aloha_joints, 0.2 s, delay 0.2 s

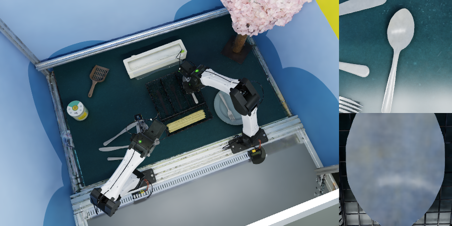R joints 28 114 83 -51 2 24, 358 -122 40, 15 4 -99, 7 -100 -3, 8. L joints -53 60 63 -80 -18 -52, 154 188 189, 38 1 -93, 1 -100 -1, 21. Camera -124 168 1364, 28 -10 -95, -33 -94 0
[-0.922, 1.051, 1.106, -1.390, -0.312, -0.906, 0.23, 0.491, 1.991, 1.445, -0.882, 0.042, 0.425, 0.09]

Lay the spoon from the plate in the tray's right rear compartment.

[-0.922, 1.051, 1.106, -1.390, -0.312, -0.906, 0.23, 0.494, 2.025, 1.417, -0.817, 0.068, 0.432, 0.00]
